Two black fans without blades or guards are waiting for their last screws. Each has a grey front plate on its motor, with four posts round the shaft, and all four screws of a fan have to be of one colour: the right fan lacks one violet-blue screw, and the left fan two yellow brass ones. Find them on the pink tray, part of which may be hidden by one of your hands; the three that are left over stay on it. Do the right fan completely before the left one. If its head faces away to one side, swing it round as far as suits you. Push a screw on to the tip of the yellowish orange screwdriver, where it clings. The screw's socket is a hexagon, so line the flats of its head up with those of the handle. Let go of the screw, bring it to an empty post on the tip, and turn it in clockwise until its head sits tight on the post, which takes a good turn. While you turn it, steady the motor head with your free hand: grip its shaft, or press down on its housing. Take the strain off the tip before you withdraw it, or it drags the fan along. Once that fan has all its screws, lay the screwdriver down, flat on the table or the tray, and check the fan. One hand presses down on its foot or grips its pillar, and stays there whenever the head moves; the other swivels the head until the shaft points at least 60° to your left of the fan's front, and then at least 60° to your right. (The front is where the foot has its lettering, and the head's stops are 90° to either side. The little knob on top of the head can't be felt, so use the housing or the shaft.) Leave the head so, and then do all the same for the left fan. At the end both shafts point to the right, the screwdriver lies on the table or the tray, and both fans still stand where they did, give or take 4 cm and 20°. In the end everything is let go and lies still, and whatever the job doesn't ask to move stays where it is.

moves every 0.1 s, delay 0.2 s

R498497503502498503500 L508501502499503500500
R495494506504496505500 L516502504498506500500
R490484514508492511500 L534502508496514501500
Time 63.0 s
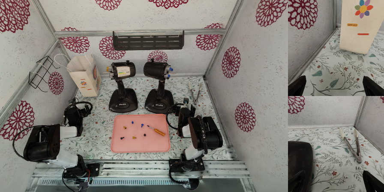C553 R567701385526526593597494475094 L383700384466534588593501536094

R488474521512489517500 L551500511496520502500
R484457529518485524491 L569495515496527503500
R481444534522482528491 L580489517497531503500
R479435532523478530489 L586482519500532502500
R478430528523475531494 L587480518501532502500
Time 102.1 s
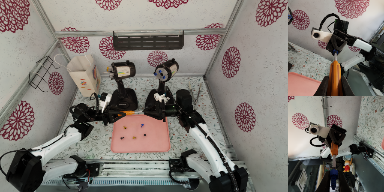C553 R498642336401512502512599496013 L477644335600490500496451413020

R495503495499496500490 L503499494489504500490
R495503495499496500490 L503499494502503500490
R495503495499496500490 L503499495511502500490
R495502494499496500490 L503499495511502500490
R495502494500496500490 L503499495509502500490
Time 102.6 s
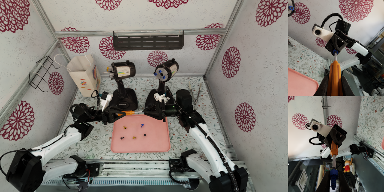C553 R498642336401512502512599496013 L477644335600490500494440420020

R497501496500498500490 L501499497506501500490
R499500498500499500490 L499499499504500500490
R499500499501499500490 L498500500
R500500500 L497500500
L497500500
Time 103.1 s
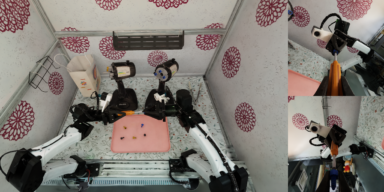C553 R498642336401512502512599496013 L477644335600490500495446416020

L498500499
L498500499
L498500499
L498500499
L498500499
L499499499
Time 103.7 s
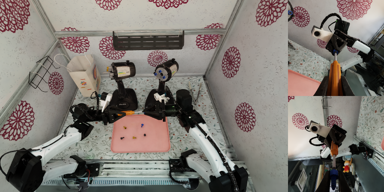C553 R498642336401512502512599497013 L477644335600490500495446416020

L499499499
L499498499
R500498500
R500498500
R500498500
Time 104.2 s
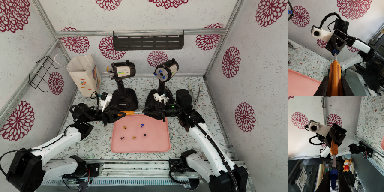C553 R498643336401512500512599496013 L477645335600491500495446416020

R500498500
R500498500500501501521
R500498501500501500521
R500498501501501500517
hold
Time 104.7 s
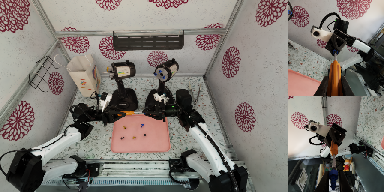C553 R498643336401512500512599496024 L476644335600491499494447415020

hold
hold
R507500497498500500500
R514501493495498500500
R522501493495499500500
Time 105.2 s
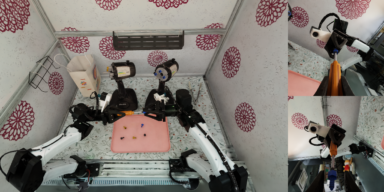C553 R498643336401512501512599495032 L476644334600490499494448415020

R527501494495499500500
R523502498499499499500
R518503501503498498500
R509512508503502494500 L501501500498499500490
R504521517501507490500 L502501500497499500490
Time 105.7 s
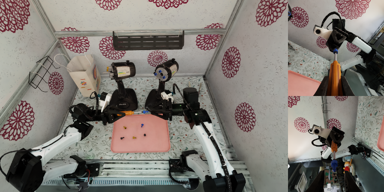C553 R507640337401514506514599496032 L476644334600490499494448415020

R501525526499514489505 L503502504493496500490
R501523535500519488505 L504504508488493500490
R501520544500525490506 L505506512481490501490
R503518551499529492500 L505507515476487501490
R506509557499535498505 L504509519470483501490
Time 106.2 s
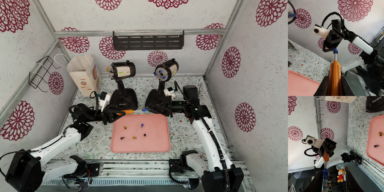C553 R509645346405525520525597496037 L477643336599490504498444417020

R509499560500539503500 L503510521466481500490
R513487560502542512505 L502509524462478500490
R517477558503543518500 L501507526460475499490
R520468550504541525506 L500502528459472497490
R520461542505538530500 L498500530459470496490
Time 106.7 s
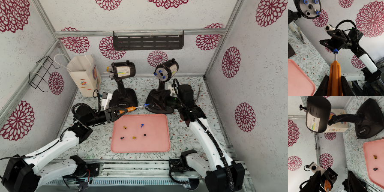C553 R510647364421527555523596485044 L478645341596496527513419442020

R519468537505529528500 L498499534460466494490
R517476533504521524500 L498499536462464492490
R512489533502512516500 L503501537464463489490
R507500532501506510500 L507504537465462487490
R506504532501503506500 L516502532465467482490
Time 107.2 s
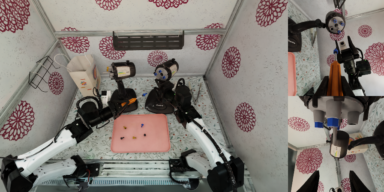C553 R514637379442506581489598485049 L481641352579510561518402494020

R506500530502502504500 L524496527467472477490
R505494523504501503500 L523494520472479476490
R503488515505500503500 L522494515476485476490
R503486508506499502500 L512498509483490483490
R503487506505499502500 L508500505489494488490
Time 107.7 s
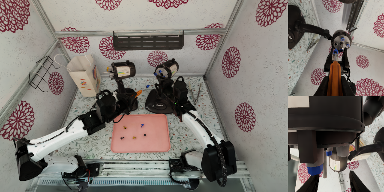C553 R516643390446509584486597481049 L490638360563520575495404529020

R502489505505499502500 L504502501494497493490
R501491503504499502500 L505503500496499496490
R500492502504499501500 L505502500497500497490
R500492502504500501500 L506502500
R500492502504500501500 L505502500
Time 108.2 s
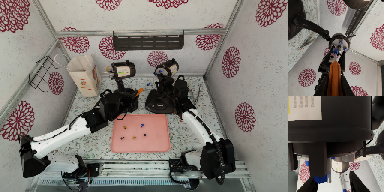C553 R517642391446507584485597482049 L491638362559521578482409538020

R501492502504500501500 L504501500
R501493502503500501500 L502499500
R501495502 L501498500
R500497501 L501498500
hold
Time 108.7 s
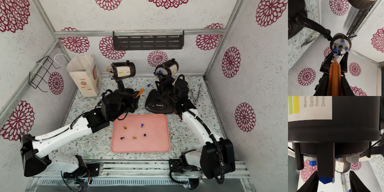C553 R517640391446504584484598485049 L492639362560522577481410540020

hold
hold
hold
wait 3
R498501500500499500472
R497501500500499500472
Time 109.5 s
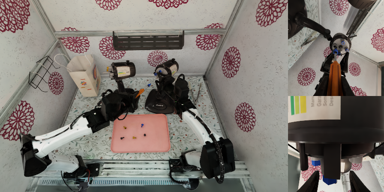C553 R517639392446503584484598486049 L492639362560522577481410540020

R497501500500499500465
R497500499501499500479
R497499499501499500493
R498499499501499500494
R498499499501499500494
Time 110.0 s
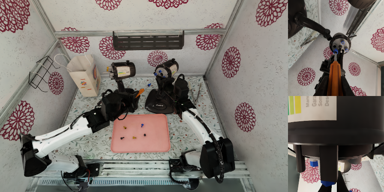C553 R517640392445504584484598485007 L492638362560521577481410540020

R497499499
R498500499 L506500501
R498499499 L512500502
L519501505
L522504507501500499490
L517505512
L513504514
L509501516500498499490
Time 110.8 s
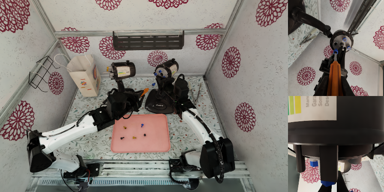C553 R517640392445504584484598485007 L500640364561521576482410540020

L508498517
L506499516
L504502516
L500503513
L498502508
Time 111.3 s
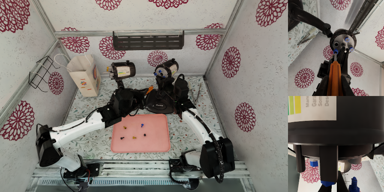C553 R517640392445504584484598485007 L505640368561521576481410540020

L497500505
L496499504
L496499504
L496499504
L497500504
L498500502
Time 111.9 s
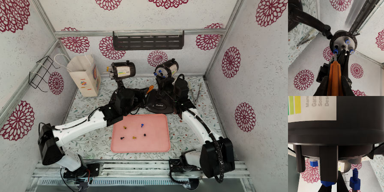C553 R517640392445504584484598485007 L505641370560521577481410540020

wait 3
L501500501
L501500502
L501500502
L501500502
L501502502
L502502501
